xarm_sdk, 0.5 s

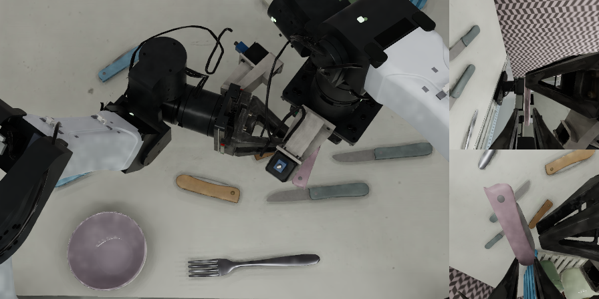R 270 -120 162, 5 0 -100, 57 82 3, 20. L 250 -75 151, -32 -95 -3, -3 -2 100, 20. Camera -2 -3 853, 32 1 -95, 1 -100 -1
right.set_servo_cartesian([270.0, -119.5, 162.2, 178.2, 2.1, 144.8])
right.set_gripper_position(179)
left.set_servo_cartesian([249.9, -75.3, 150.7, 91.9, -1.3, -19.0])
left.set_gripper_position(178)

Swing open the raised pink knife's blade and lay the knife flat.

right.set_gripper_position(0)
left.set_servo_cartesian([242.7, -82.1, 152.5, 92.2, -1.6, -19.7])
left.set_gripper_position(181)
